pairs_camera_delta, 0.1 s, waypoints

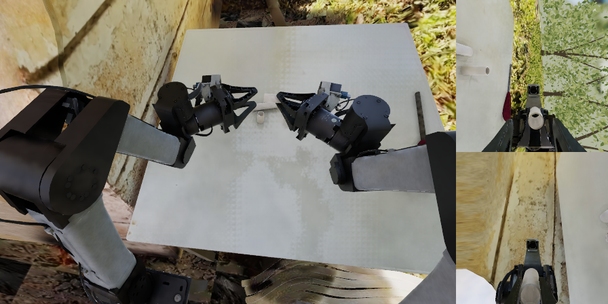R 123 -121 519, -70 -58 41, 8 51 86, 18. L 56 -127 531, 91 -39 16, -8 -52 -85, 42. Camera 553, -8 -49 -87

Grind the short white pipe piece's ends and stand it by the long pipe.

R: position x=+0 y=+1 z=-1 rotation rx=+0.0 ry=+0.2 rz=-0.7 grip=-13 | L: position x=+16 y=+0 z=-4 rotation rx=+0.2 ry=-0.1 rz=-0.4 grip=+1
